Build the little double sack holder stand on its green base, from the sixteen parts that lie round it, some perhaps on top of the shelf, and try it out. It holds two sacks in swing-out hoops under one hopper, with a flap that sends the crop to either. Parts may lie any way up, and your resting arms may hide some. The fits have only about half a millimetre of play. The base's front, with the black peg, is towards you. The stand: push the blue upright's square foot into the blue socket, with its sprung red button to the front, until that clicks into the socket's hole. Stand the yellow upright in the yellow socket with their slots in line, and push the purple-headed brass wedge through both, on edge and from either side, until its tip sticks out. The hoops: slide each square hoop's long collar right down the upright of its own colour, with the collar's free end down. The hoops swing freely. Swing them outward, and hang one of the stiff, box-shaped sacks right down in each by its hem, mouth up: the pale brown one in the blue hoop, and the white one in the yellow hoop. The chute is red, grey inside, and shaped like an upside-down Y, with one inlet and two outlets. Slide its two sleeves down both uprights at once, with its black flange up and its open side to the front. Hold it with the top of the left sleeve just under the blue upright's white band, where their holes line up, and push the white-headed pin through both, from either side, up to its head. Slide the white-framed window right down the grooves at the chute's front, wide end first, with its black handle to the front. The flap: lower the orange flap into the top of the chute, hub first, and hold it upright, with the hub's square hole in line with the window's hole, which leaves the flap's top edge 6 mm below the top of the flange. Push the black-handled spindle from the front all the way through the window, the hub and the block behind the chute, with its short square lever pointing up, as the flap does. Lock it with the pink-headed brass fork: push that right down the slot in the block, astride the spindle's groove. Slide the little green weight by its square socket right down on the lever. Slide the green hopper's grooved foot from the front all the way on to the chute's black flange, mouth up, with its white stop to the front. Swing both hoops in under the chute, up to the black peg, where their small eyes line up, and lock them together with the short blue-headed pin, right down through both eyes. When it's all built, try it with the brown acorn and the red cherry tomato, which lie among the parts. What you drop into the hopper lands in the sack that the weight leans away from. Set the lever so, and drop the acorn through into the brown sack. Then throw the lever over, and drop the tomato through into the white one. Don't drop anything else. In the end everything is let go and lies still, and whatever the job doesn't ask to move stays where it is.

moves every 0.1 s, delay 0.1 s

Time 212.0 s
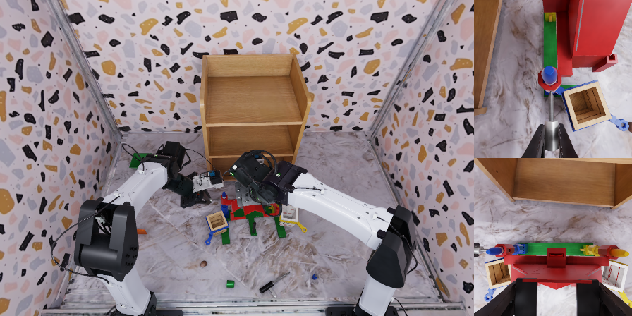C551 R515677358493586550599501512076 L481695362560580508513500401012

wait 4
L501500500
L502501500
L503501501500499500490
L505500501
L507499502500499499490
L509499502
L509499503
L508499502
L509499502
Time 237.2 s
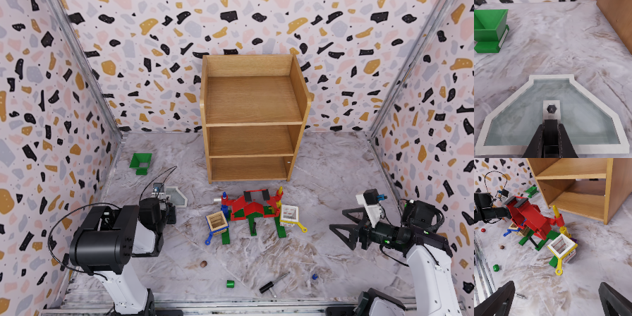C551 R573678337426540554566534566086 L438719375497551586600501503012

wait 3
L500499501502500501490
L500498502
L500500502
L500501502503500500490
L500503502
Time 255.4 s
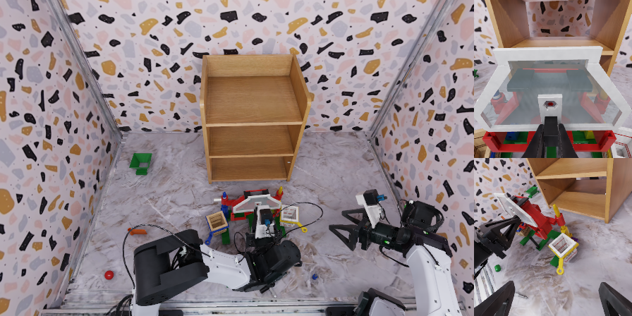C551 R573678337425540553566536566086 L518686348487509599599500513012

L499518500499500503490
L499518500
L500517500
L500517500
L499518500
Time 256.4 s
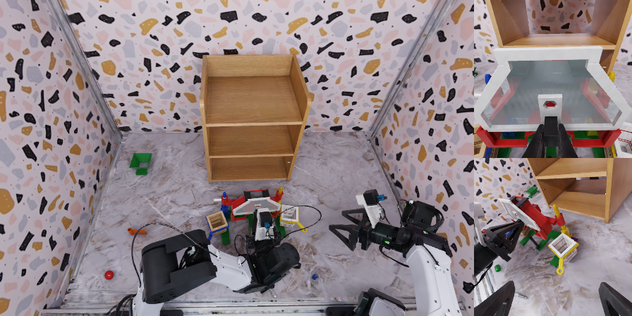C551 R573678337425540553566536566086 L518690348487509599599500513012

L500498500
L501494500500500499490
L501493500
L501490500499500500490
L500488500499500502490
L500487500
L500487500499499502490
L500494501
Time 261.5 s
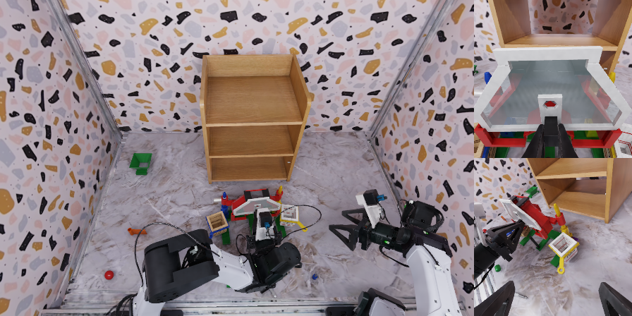C551 R573678337425540553566536566086 L518690349485509598599498515012

L502484500499502500490
L502483499499502500490
L502483499498502502490
L501484499498502503490
L501489499498502502490
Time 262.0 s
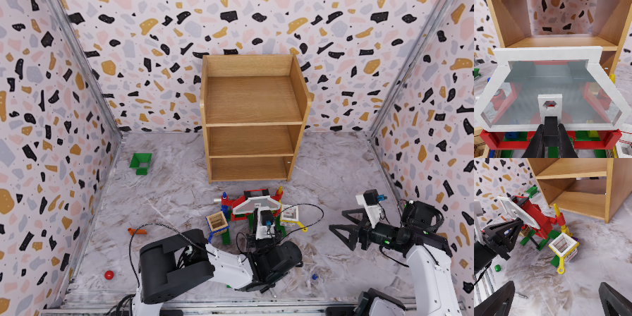C551 R573678337425540553566536566086 L518688349485509598599502515012

L500495498
L501497498
L501496499
L501495499
L501495499
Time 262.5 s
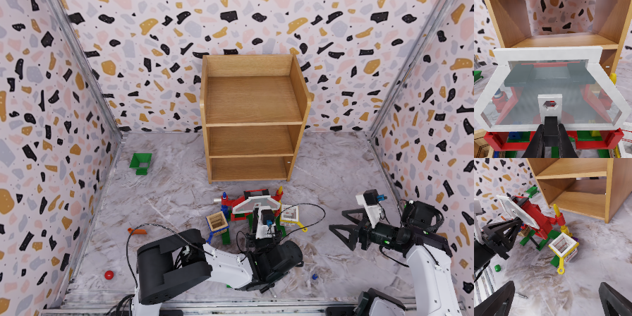C551 R573678337425540553566536566086 L517688348485510598599505515012

L501495499
L502496499
L501496499
L501496499
L501497499
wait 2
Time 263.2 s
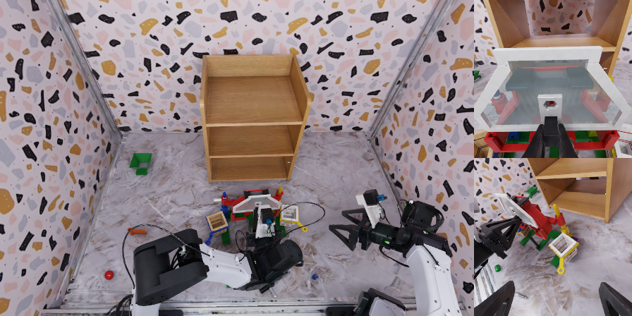C551 R573678337425540553566536566086 L518687348486511598599503514012

hold
L500501501
L499501502500499500490
L499502502
L499504502
L499505502
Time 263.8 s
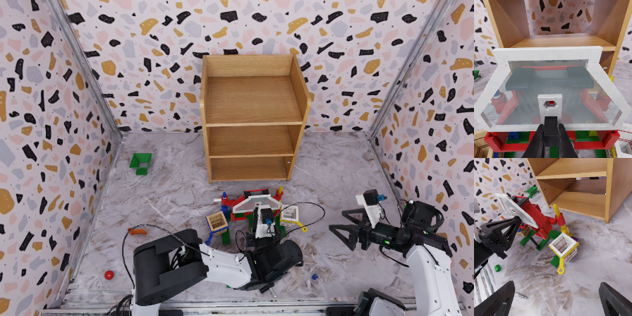C551 R573678337425540553566536566086 L518687348486511598599503514012

L499506502
L499506502
L499506502
L499506502
L499506502
L499506502
L499506502
L499505502
L499504501
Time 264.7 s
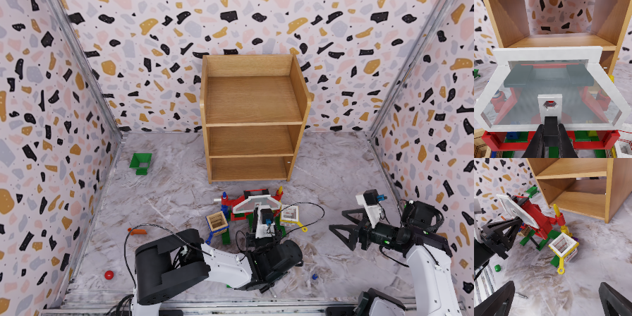C551 R573678337425540553566536566086 L518688349486511598599503514012

L499503501
L499504501
L500505500
L500507500
L500508500
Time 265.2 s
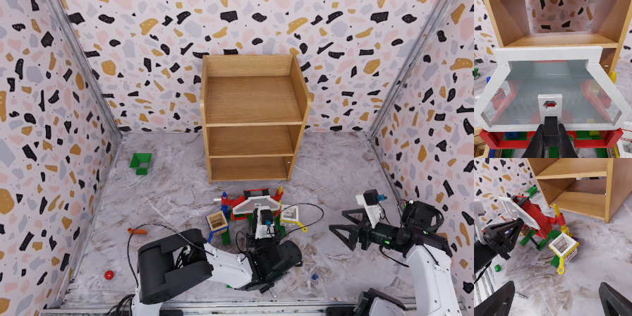C551 R573678337425540553566536566086 L518689349486511598599503514012

L500509500
L500507500
L500509500
L500500500500500500490
L500500500
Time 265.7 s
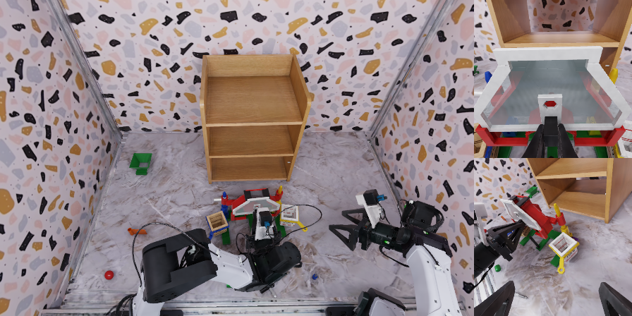C551 R573678337425540553566536566086 L518691349485510598599500515012

hold
hold
L500511499496502506490
L500521498493504510490
L500521498492504511490
L501520498494503509490
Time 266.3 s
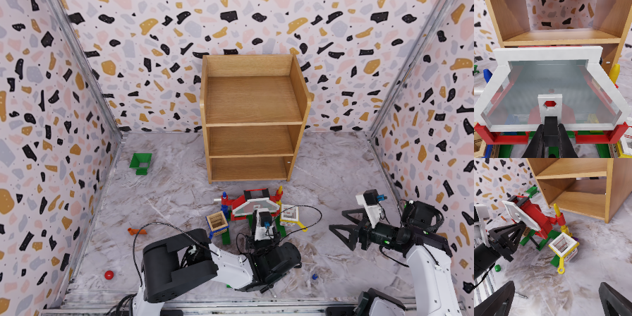C551 R573678337425540553566536566086 L517693349486512598599504514012

L501517499496502506490
L501516499497502504490
L501518499497502504490
L500519499497502505490
L500520499497502505490
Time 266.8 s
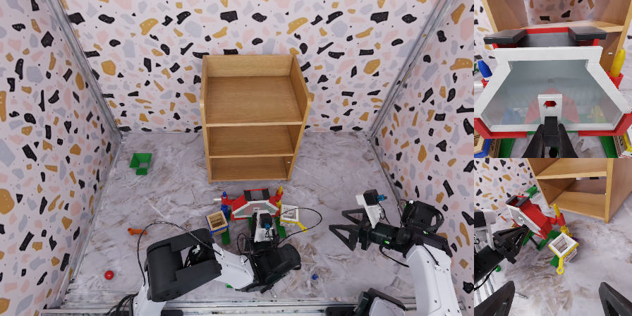C551 R573678337425540553566536566086 L517696349486513598599505514012

L500518499496503506490
L500517499496503507490
L499517499496503507490
L499517499496503507490
L499508499498501503490
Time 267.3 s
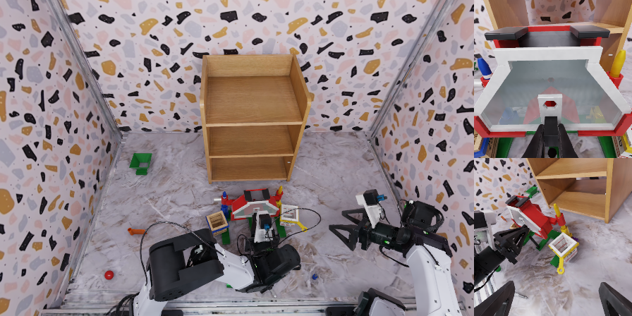C551 R573678337425540553566536566086 L517697349485512598599504514012

L500500500500499500490
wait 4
L500500500500499500523
L500500500500499500523
L500500500500499501518
L501497500
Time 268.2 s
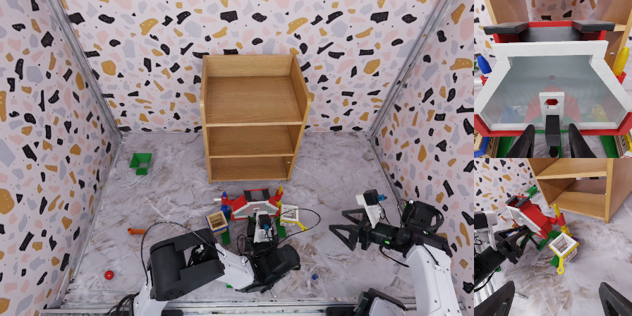C551 R573678337425540553566536566086 L517698349485513598599505515033

L502495500
L502495500
L502496500
L501497500
L500497499
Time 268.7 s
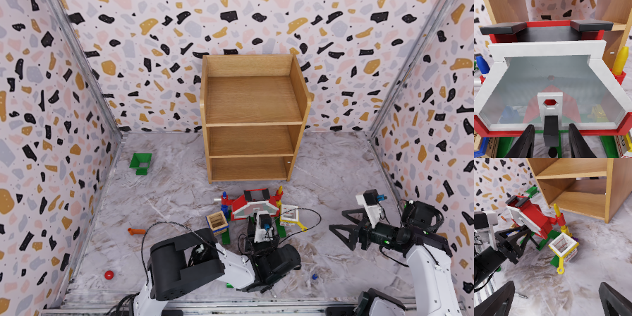C551 R573678337425540553566536566086 L517697349485513598599505515033

L500498499
L500498499
L500498499
L500498499
hold
L500496497501500499500
L500494495501499498500
L500494492
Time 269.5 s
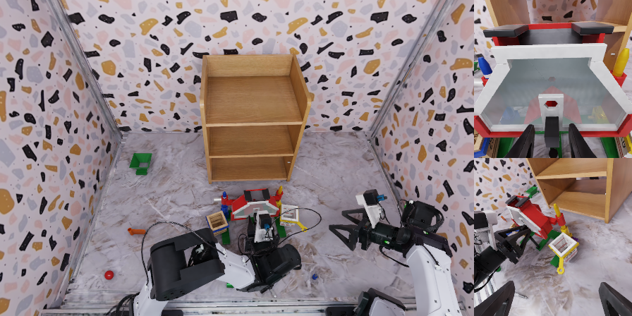C551 R573678337425540553566536566086 L517697349484512598599505516033

L500494489
L499495488
L498494489
L498493490
L498493491
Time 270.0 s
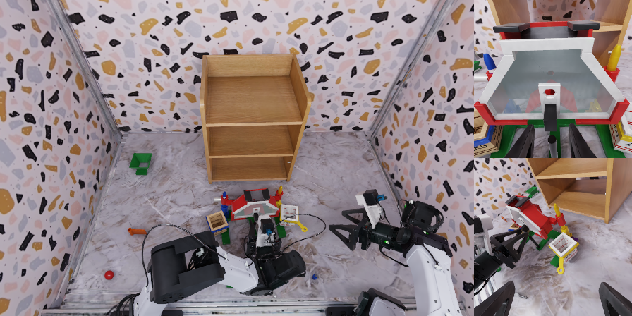C551 R573678337425540553566536566086 L518697345484512598599505516033

L497492490
L496492490502499499500
L498493490498501500500
L500495491495503501500
L495497493488506507500
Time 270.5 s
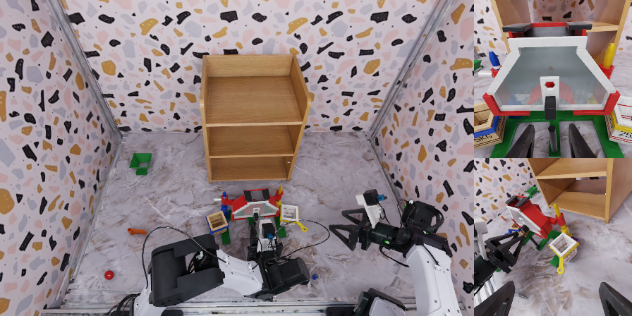C551 R573678337425540553566536566086 L518697342484512598599505515033

L489502495483509513500
L487502492477513517500
L485504489473516519500
L481506484468520521492
L477509479465523523492
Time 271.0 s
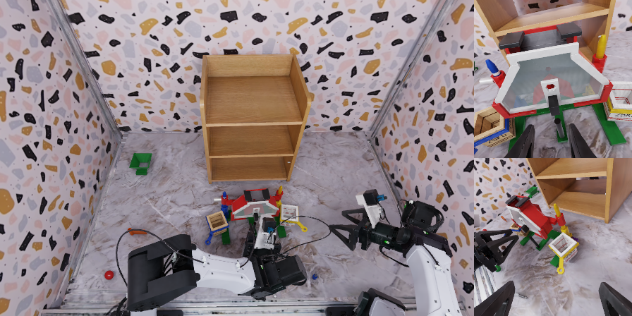C551 R573678337425540553566536566086 L517693340493529595599517502032

L469511469463528525495
L464513462462531526500
L450514462465530529500
L441514465469527532500
L426516474474523538500
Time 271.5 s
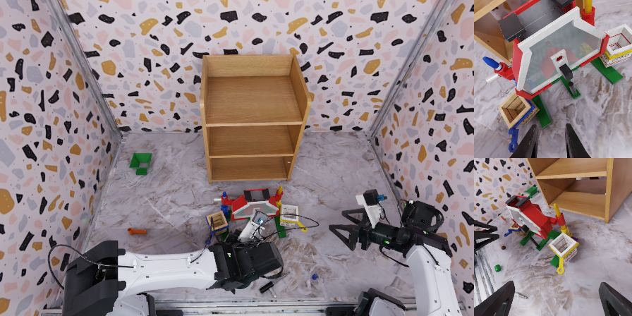C551 R573678337425540553566536566086 L506689332509562578588532465026

L416517481478519543500
L406517484478516546500
L402515483477514547500
L402512475474514545500
L404510467471514543500
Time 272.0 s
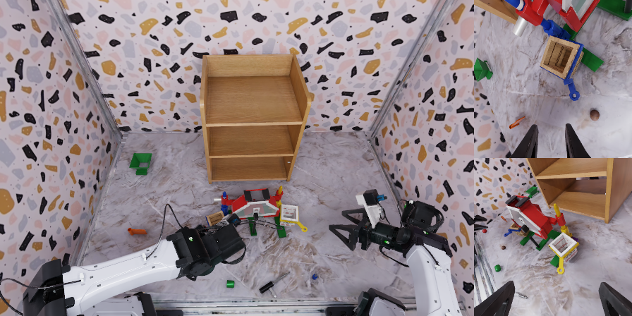C551 R573678337425540553566536566086 L475690329486577562560556443026

L407507455466515541500
L408505447462515539500
L423503448459516532500
L437501453457516526500
L467506481461518515500
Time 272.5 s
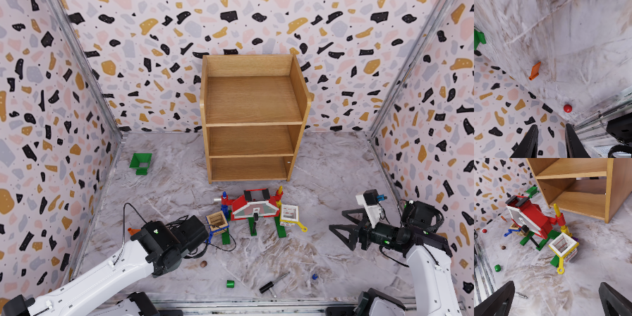C551 R573678337425540553566536566086 L443689318457582538528553420026

L490510507466520505500
L505516540472521497500
L512522563476522492500
L505529574481521490500
L498533577486521489500
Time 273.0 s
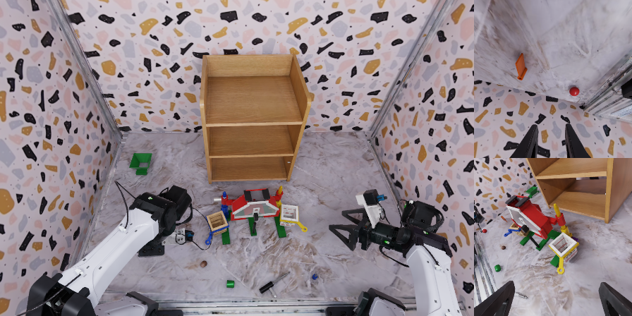C551 R573678337425540553566536566086 L436694328453587512511519402026

L488538560490516490500
L483542546493512492500
L485536523493507494500
L489528508493503495500
L497517499495501495500
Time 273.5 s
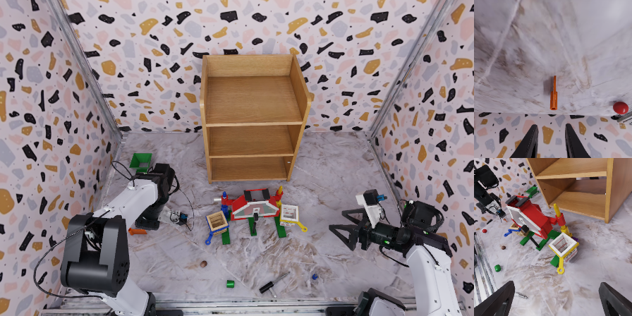C551 R573678337425540553566536566086 L428708347458590504501505400026

L502511496496501495500
L505508494496501495500
L505507493496501495500
L505507492496500495500
L505507492496500495500
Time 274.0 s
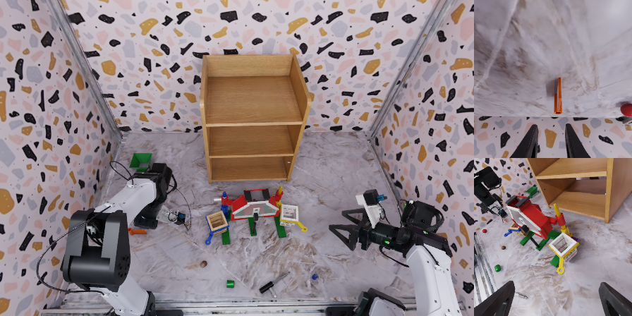C551 R573678337425540553566536566086 L426709349458591504500504400026

L504507493497500496500
L503506493497500498500
L502504494
L501502497
L500500498
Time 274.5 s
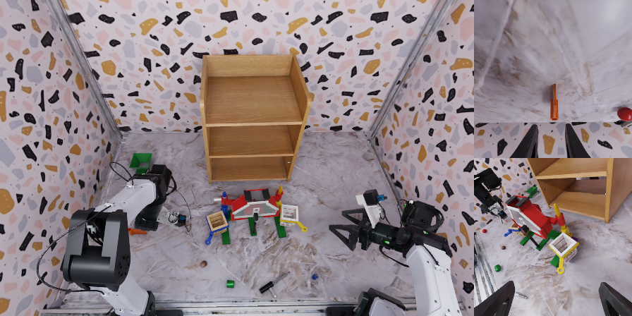C551 R573678337425540553566536566086 L427711347461592502500502400026

hold
hold
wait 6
L499504503501501499500
L498508506503503499500
L495515507503503499500
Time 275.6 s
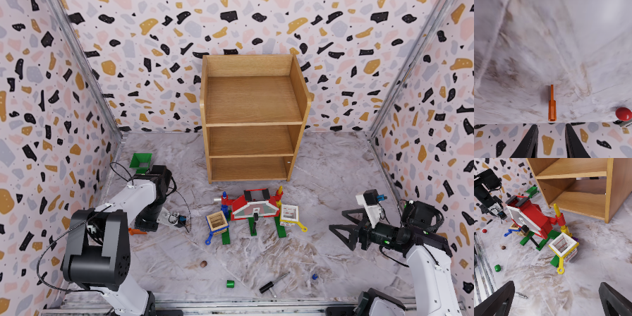C551 R573678337425540553566536566086 L427712346461592501499501400026

L492519509504503499500
L490520511504502500500
L490521512505502500500
L492517508503501500500
L493513503501500500500
